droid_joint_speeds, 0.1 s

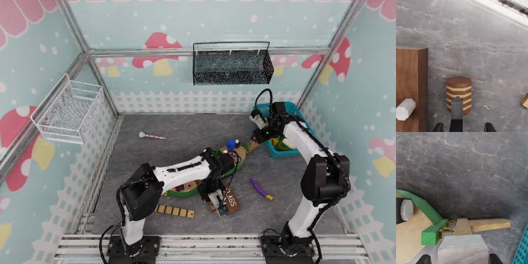R joints 4 105 89 -48 -13 -22, 441 -236 156, 41 25 -88, 49 -87 -2, 44. L joints -57 110 85 -67 15 101, 155 -12 89, -24 -11 -97, -39 92 -1, 31. Camera -118 47 886, 63 0 -78, 0 -100 0

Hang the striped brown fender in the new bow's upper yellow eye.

[-0.03, -0.04, 0.05, -0.11, -0.04, -0.06, 0.52, -0.01, 0.01, 0.01, 0.01, 0.00, -0.01, 0.67]
